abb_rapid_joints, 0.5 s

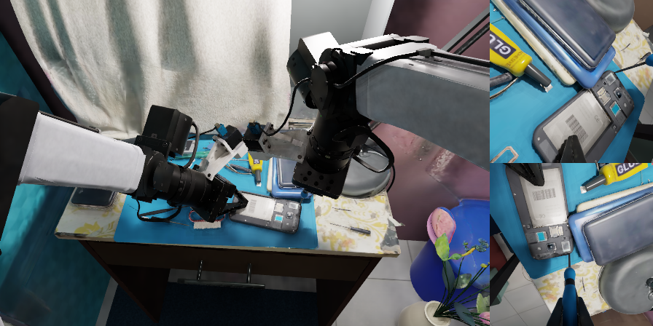R joints 23 109 85 -58 1 -49, 360 -79 98, 14 5 -99, 94 -31 12, 12. L joints -13 113 55 -5 40 16, 365 37 22, 21 -70 -68, -68 -61 42, 0. Camera 50 -4 546, 61 6 -79, 8 -100 -2
T_ROB_R: MoveAbsJ [23.0,109.0,84.9,-57.6,0.8,-49.4], vmax, fine, tool0;
T_ROB_R: g_MoveTo 12.3;
T_ROB_L: MoveAbsJ [-12.7,112.7,55.0,-4.6,39.9,15.8], vmax, fine, tool0;
T_ROB_L: g_MoveTo 0.0;

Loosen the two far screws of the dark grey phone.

T_ROB_R: MoveAbsJ [23.0,110.9,86.6,-58.0,0.3,-112.5], vmax, fine, tool0;
T_ROB_R: g_MoveTo 0.0;
T_ROB_L: MoveAbsJ [-12.6,113.0,55.0,-6.1,37.9,15.8], vmax, fine, tool0;
